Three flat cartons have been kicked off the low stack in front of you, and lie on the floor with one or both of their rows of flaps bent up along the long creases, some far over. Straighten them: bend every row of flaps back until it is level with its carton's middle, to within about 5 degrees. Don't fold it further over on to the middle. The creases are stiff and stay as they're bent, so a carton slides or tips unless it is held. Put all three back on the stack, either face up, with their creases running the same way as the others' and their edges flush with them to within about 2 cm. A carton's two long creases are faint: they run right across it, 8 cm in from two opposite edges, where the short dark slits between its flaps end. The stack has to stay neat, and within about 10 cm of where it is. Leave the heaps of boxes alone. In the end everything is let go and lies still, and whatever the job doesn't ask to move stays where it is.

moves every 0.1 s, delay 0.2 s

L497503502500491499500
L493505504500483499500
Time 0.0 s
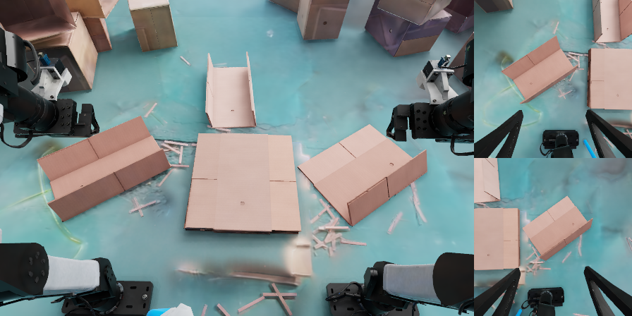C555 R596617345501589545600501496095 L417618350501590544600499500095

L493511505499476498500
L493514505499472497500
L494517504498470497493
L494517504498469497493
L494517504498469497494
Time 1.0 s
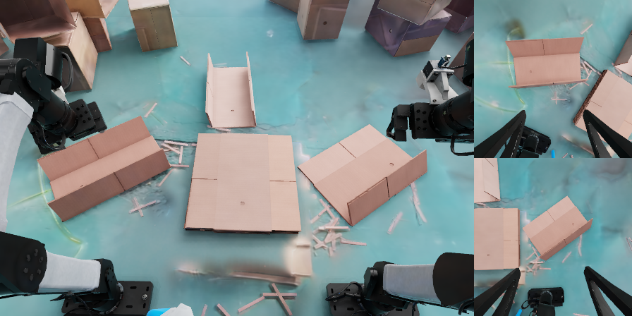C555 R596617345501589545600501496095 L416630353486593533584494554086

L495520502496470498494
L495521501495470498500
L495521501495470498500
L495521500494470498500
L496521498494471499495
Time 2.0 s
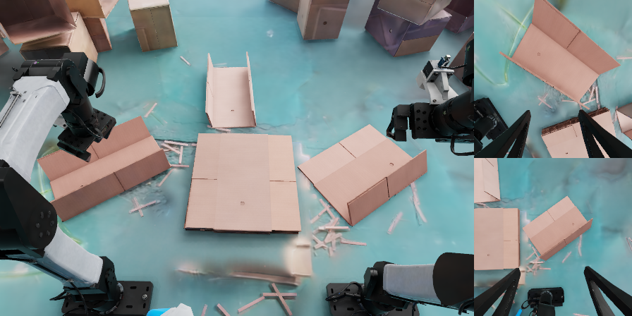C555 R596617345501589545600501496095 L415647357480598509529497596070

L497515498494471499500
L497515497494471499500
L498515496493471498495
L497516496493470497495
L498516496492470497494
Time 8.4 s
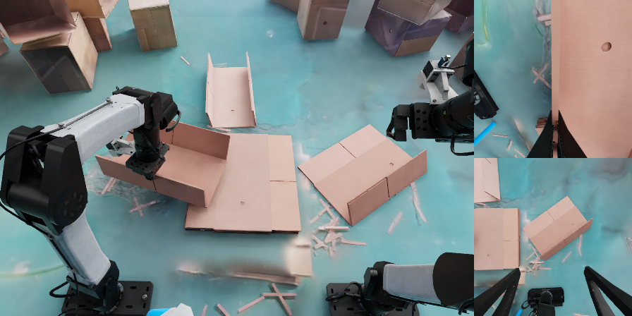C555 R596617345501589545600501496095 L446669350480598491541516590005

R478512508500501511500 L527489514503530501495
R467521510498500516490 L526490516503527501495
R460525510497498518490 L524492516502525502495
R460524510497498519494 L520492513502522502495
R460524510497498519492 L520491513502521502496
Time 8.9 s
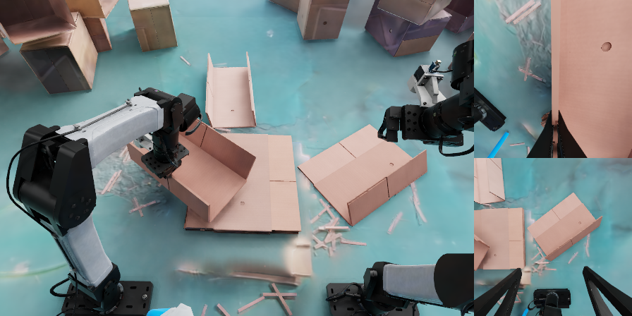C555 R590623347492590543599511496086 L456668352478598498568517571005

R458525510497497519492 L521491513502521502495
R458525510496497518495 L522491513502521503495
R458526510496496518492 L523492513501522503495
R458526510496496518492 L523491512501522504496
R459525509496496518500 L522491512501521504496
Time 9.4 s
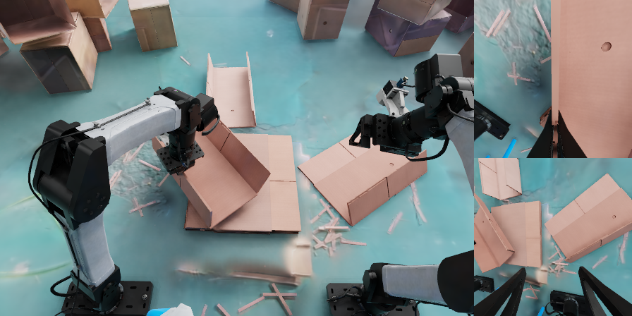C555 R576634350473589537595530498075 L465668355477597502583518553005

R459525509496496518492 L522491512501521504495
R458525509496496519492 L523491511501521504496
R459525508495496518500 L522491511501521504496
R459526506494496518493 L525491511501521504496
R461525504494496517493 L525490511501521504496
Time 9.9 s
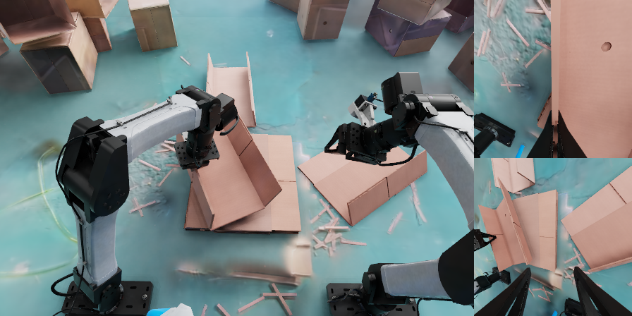C555 R562647352455584529588548499064 L475669358475597507592521532005

R464524502494496515500 L523490511501520503496
R473514501496497512500 L515491508501515503496
R480511499496497508500 L514491508501514503496
R485510495496497506500 L516491509502514503496
R487513492494497504500 L519491509502514502496
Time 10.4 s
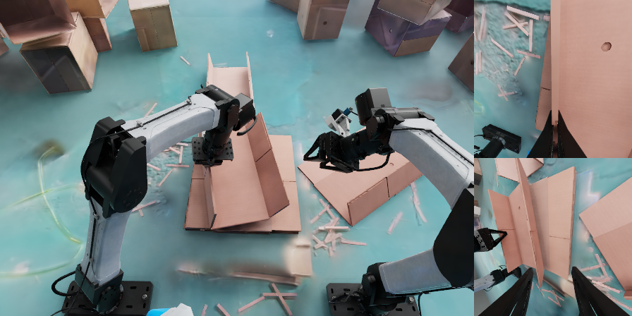C555 R552656354443579522581559498058 L483669361475596510596524512005

R488514490493497503500 L517491507502513502496
R490511491494497503500 L512491506502510502496
R491507492496498503500 L510491506503508501496
R493505493497498503500 L509491507503506501495
R493503494497498503500 L511491507503506500495
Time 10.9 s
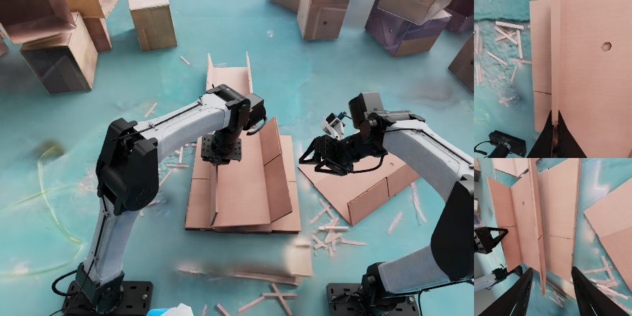C555 R551659353442579519580560497058 L488669362475596513597525502005

R493502494497498503500 L512492508504505500496
R493502494497498503500 L512492506504505500496
R493502494497498503500 L509492505503504500496
R495502495498498502500 L507491505503504500495
R497502496 L504491504503503500496
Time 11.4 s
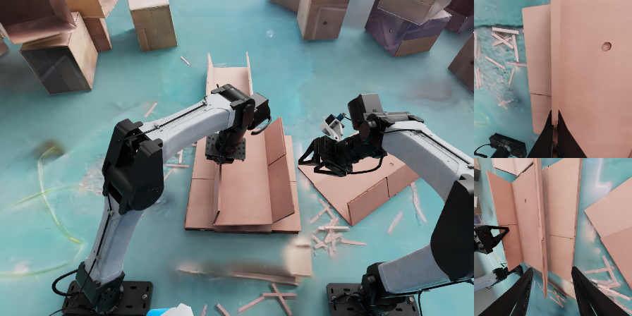C555 R550659352440578517579561497058 L492669364476596514597525499005

R498501497 L503491504503503500496
R499501498 L503491504503503500495
L503491504503503500496
L503491504503502500496
L503493503
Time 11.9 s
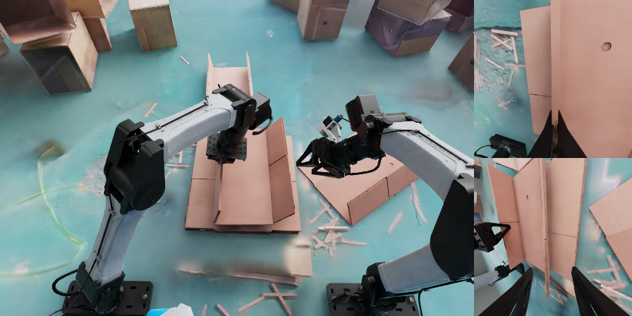C555 R549660351439578516578562497058 L492668364476596516597525498005

L501496501
hold
hold
hold
hold
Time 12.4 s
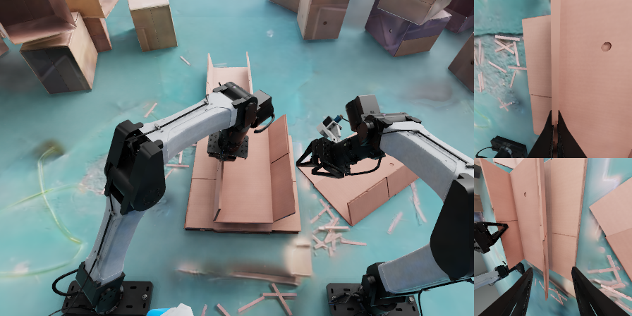C555 R549660351439578516578562497058 L493667365476595517597525497005

R492507511503502501494 L502506500
R484514521506504502494 L504513501501500499495
R484513523507504502500 L505514501
R482517523507504502494 L502516499
R480520521506504501494 L500515497500500500496
R478524518505503501500 L498514496499500501496
R480527509501501499487 L500508498
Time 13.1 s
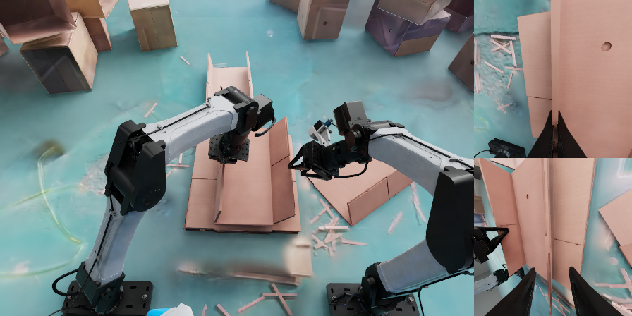C555 R542667354437576517577564497048 L493671364475595517597525497005

R484526503499500498487 L501504500
R491516504501501498460 L501503500
R497508506502502498465 L500503499
R501500509504503499485 L500503499
R503500509503503498500 L499503499
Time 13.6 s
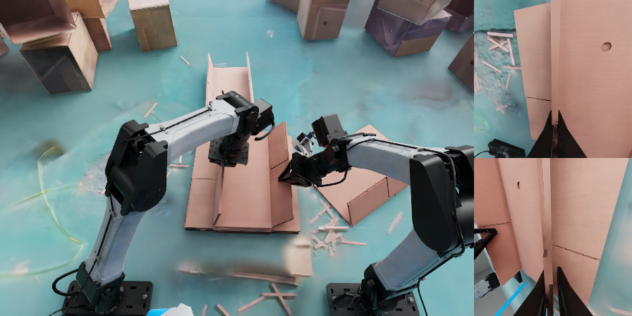C555 R535677352437577512577564497005 L493672364475595517596526496005

R503499509503503498500 L499503498
R502499509503502498500 L499502498
R502497509504502501496 L507503503500501491496
R502495509504501505496 L514504507500502483495
R503496508504501507496 L512503506500503475496
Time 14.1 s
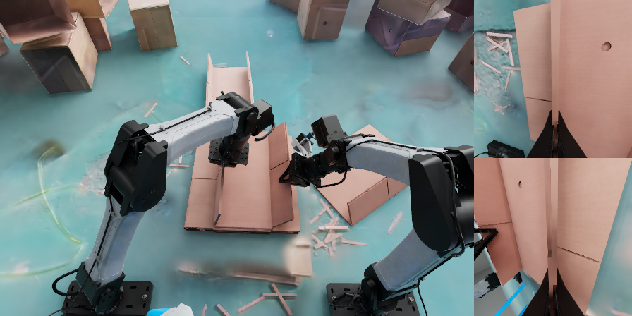C555 R535677352437576512577564497005 L493673364477596518597524496005

R503496508505500508496 L508501505500504470495
R504496509505500510496 L506501505499505467495
R504496509505501511496 L507500505499505466496
R504497509504501511496 L508500504500506466496
R504497509505501511496 L506499503500506466496
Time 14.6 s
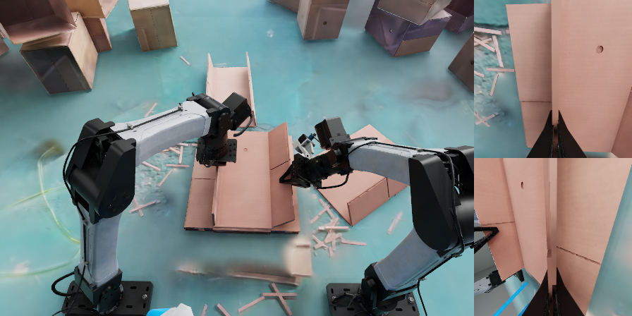C555 R535678352431572513572569497005 L489672364504598518600497496005

R504497509504500511496 L505499503500506466496
R505497510504500511496 L505498502500506466496
R505497510504501511496 L505498502501506466496
R505497509505501512496 L504498502501506467496
R505497509505501512496 L504497502502507467496
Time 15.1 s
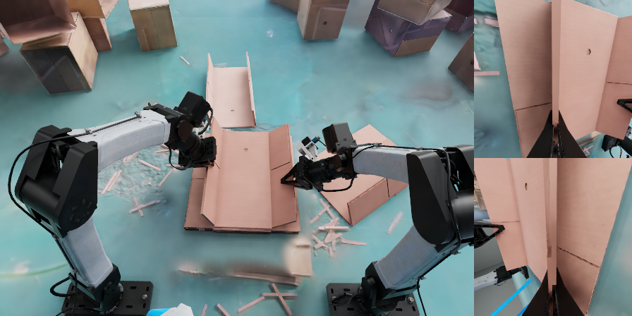C555 R536679352424564513564577497005 L485673364540590517591460497005

R505498509505501511496 L503497502503507468496
R505498509505501511496 L502496502503506468496
R505498509505501511496 L502496502504506468496
R505498509504501511496 L501496503504506468496
R506498509504501510496 L501496503505506468496
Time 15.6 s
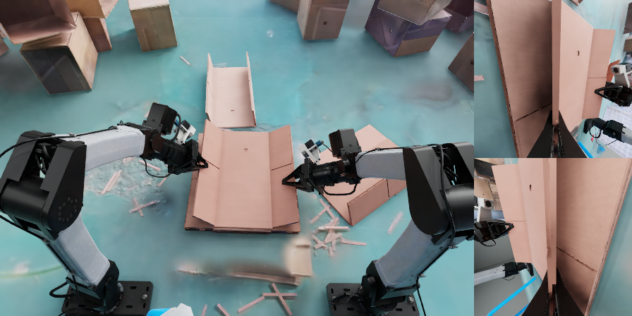C555 R537680352417554514554584498005 L481676364569571516572431498005

R506499509504502509496 L499500502504506470496
R507499509504502509496 L497504501503505472496
R508504505501503506518 L496510497499503482518
R510509502498503503518 L494516492496502492518
R514511497495502493520 L490516488493502505519
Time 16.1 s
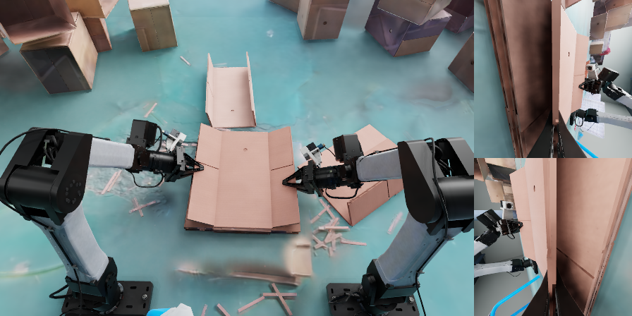C555 R538681352412545514545589498008 L478679364587546515547412498008

R515511488492499484507 L488512486492503514507
R518505489492498477505 L484509487491503522505
R521502489493497472500 L482505488492503527500
R522500490494497468505 L480503490493503531500
R522499491494497467500 L479501493494503532500
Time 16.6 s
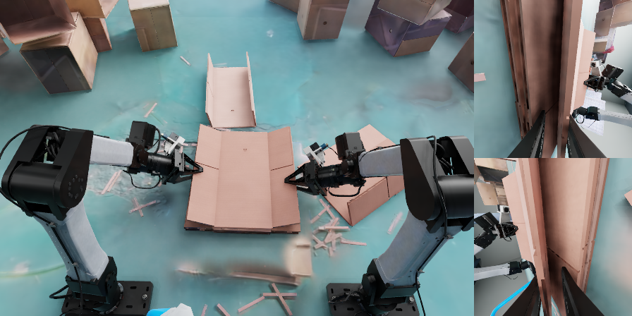C555 R541682353419557513556582493029 L476681362581558510558419501030

R521498491494498466505 L479500495494503533506
R521497492494498466500 L479499496495503534506
R520496492495498467500 L480498497495502534500
R519495493494499468500 L481497497496502533500
R519494492494500468500 L482497498496501533500
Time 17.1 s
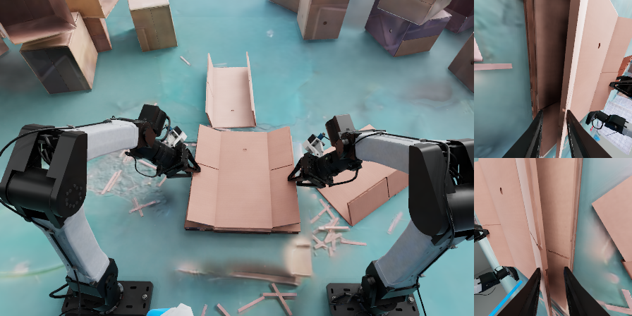C555 R545680354445583507583556494035 L472679362555584504584445502035

R518494493494500468500 L483497498495501532500
R516495493493500469500 L486498500495500531500
R514497493493500470500 L489499502495500530500
R512502494494500472500 L491505504497500526500
R511506496495499475500 L492512507498500523500
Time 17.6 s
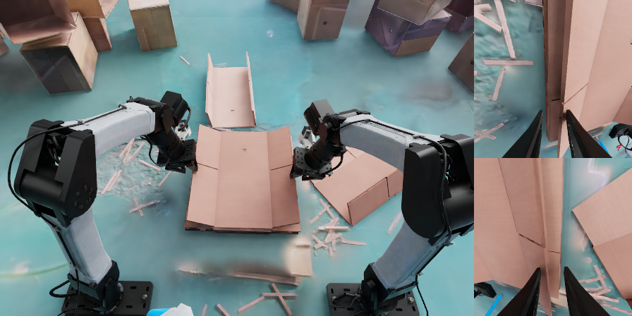C555 R547677355477597505597523495035 L470677362520598501598480498035

R513520494494499481500 L490526504497500516500
R515534492493499487500 L488541501496499512500
R517540488492499490500 L487547497494499509500
R516543484491499491500 L488547493493499507500
R515538481490499493500 L490541491493499506500
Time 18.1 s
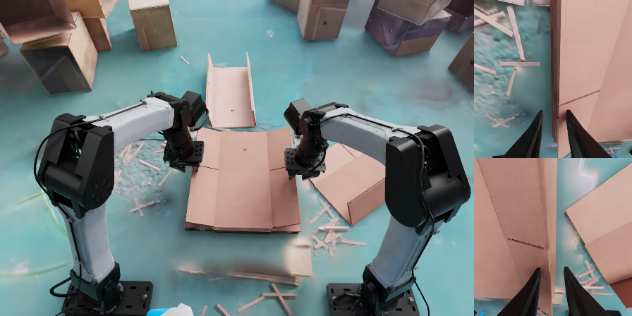C555 R548682355496600502600504496035 L469683363502600499600497496035

R516533478489500493500 L489537487492499505500
R516530478489500493500 L489536486491499506500
R515529477488500493500 L489535486491499506500
R515529477488499493500 L489535486491499506500
R515529477488499493500 L489535486491499506500
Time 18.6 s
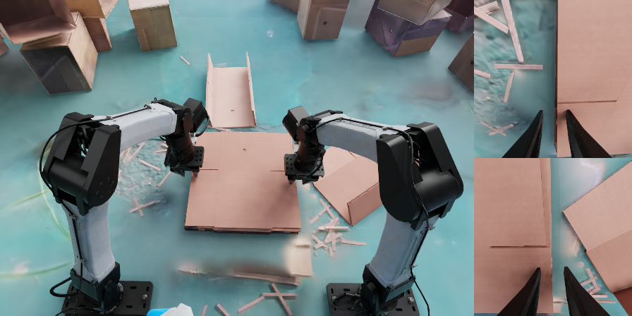C555 R548685355496600502600504496035 L468685363502600499600498496035

R512514479490499495500 L492521488492499504500
R509500480491500497500 L495507489493499502500
R508481491496502498500 L498488497497499500500
R507462501502504498500 L502469505502499498500
R517461503504508494505 L501457512506499498500
R527465506507511490505 L502447521512498498500
R533476501506512488500 L500448522514498499500
R540484497504515484500 L499455519513498499500
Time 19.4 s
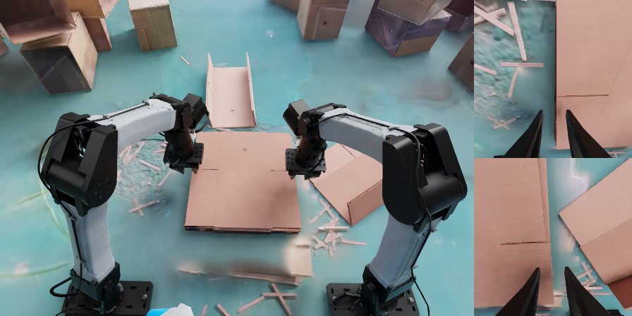C555 R550677357499600506600501491040 L469677365503600502600497496035

R544487495504517481500 L500463516511498499500
R548488493504518479505 L501474511508499499500
R551488491504519479505 L501481509506499499500
R552488490503519478500 L501486507504499499500
R552487490504519478500 L501487507504499498500
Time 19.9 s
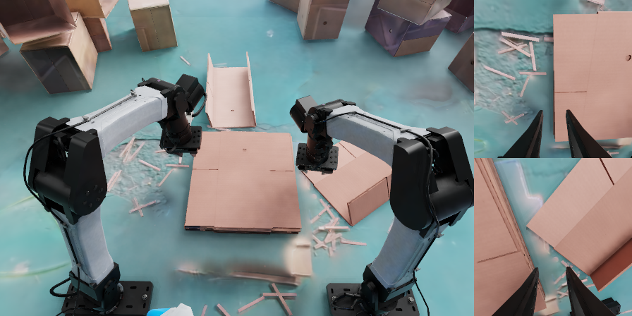C555 R563675358520597510594483472044 L469667369503599513600498496035

R551487490504519478500 L502487507504499498500
R551488489503518478500 L503487507504499498500
R551488489503518478506 L503488506504499498500
R551489488502518477506 L502491504503499498500
R549491488501518478505 L500496501
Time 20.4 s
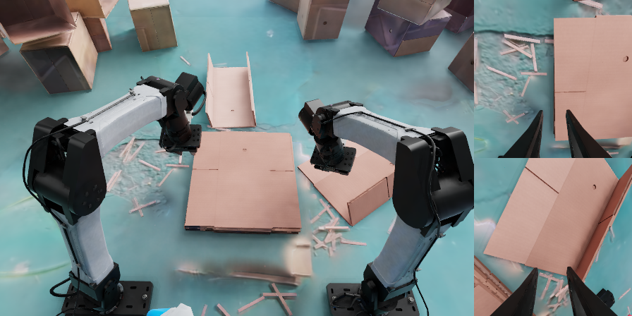C555 R579673357543590510580467449046 L469665370503599515600497496035

R545493487499516479500
R538494488498513482500
R532494488498511484500
R528493489498509486500
R525494490497507488500
